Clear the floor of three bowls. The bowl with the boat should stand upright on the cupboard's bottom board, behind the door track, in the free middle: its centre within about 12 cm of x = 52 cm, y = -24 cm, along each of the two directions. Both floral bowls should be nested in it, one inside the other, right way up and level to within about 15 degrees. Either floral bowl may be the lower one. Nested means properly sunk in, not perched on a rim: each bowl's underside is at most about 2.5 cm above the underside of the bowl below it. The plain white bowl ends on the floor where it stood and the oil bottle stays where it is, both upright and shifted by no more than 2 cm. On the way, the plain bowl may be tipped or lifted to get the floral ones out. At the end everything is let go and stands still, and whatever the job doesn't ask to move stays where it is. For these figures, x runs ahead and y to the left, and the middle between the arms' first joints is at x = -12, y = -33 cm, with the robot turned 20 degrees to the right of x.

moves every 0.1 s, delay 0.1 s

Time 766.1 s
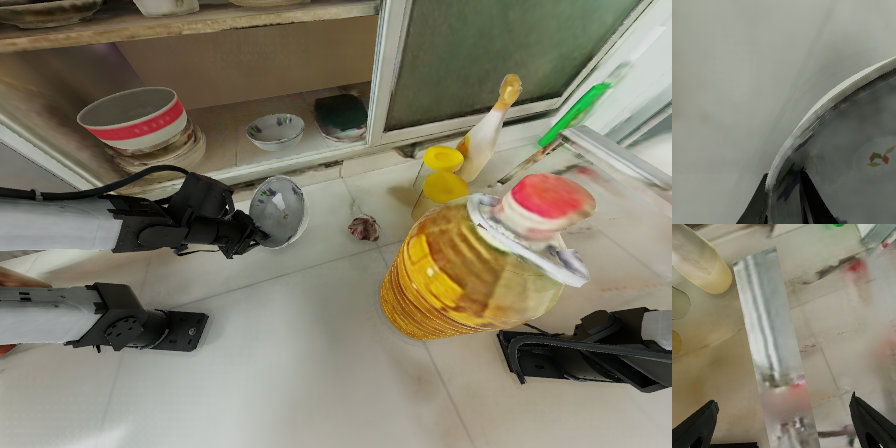C555 R649535315507588547600497491092 L446610315537584539558446561019

L487517487494499505500
L487518487494499505500
L487518488494499505500
L487518487494499505500
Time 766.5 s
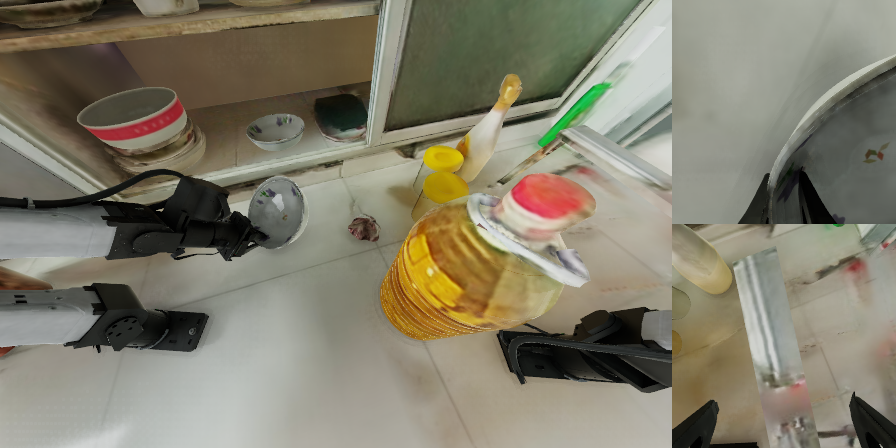C555 R649535315507588547600497491092 L446610315538583540558445560018

L487518487493499505500
L487517488493499505500
L487518488490499509500
L488518488486499512500
L490516491485499514507
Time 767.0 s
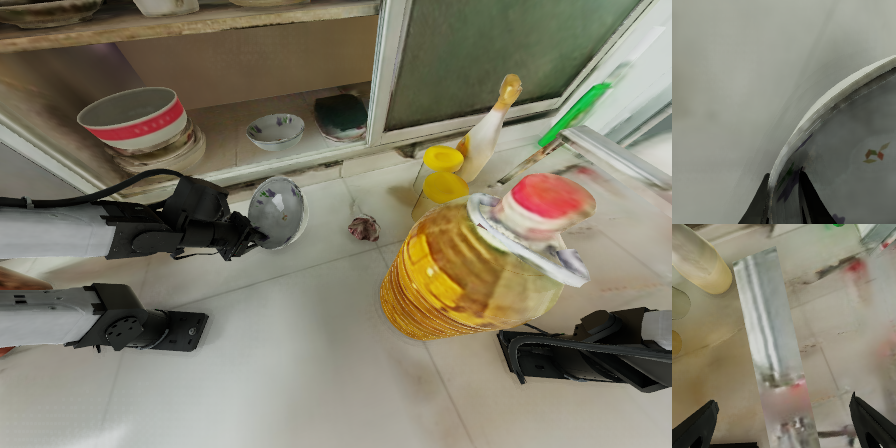C555 R649535315507588547600497491092 L446610314537584538558447561018

L491516492484499515507
L491516494485499515507
L491516495485498516500
L491517495485498516505
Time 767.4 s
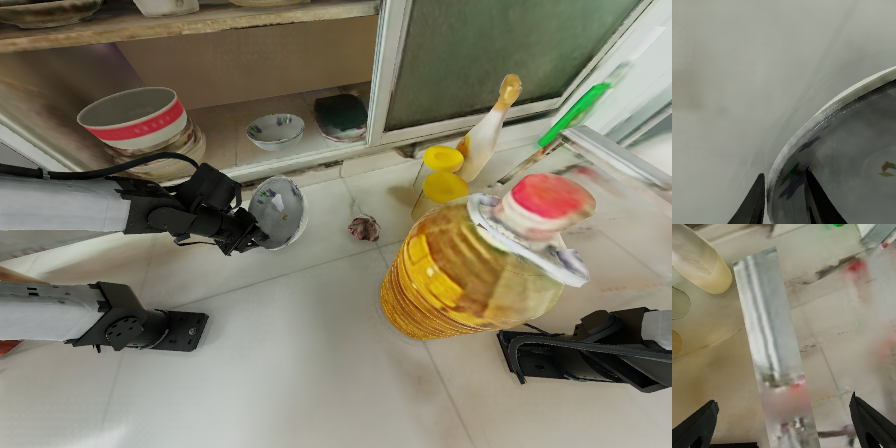C555 R649535315507588547600497491092 L446610314528592526563462567027

L492517495486499516500
L491517493489499514500
L489517492492499511500
L488516490495499508493
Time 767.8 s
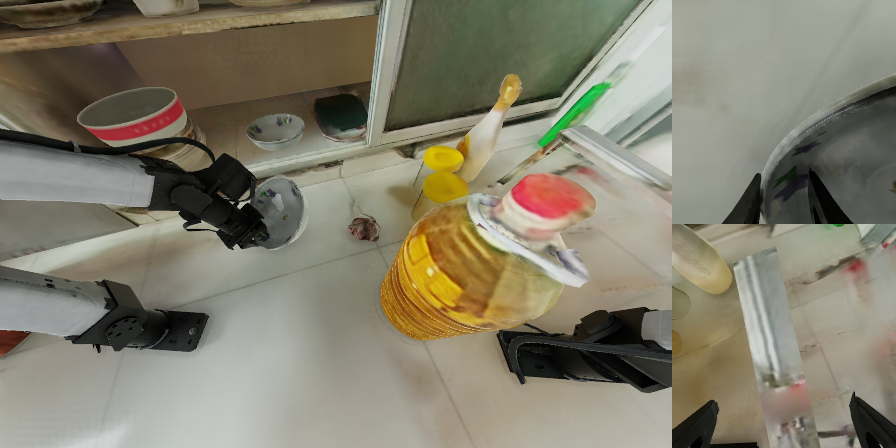C555 R649535315507588547600497491092 L446610314519597516566475571031

L486516488496498507493
L484516486496498507491
L482517483496498507491
L480516481496498507489
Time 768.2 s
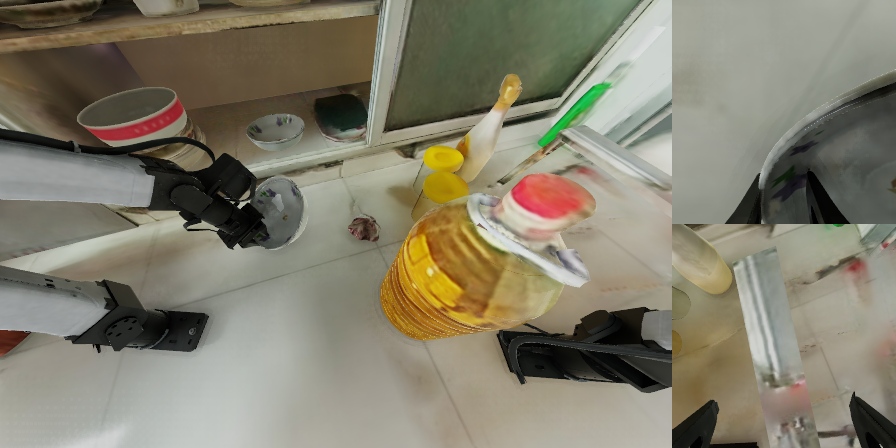C555 R649535315507588547600497491092 L446610315520597517567474570028

L478515480496498507490
L477513480496497507489
L477511480496497506491
L477508480496497506491
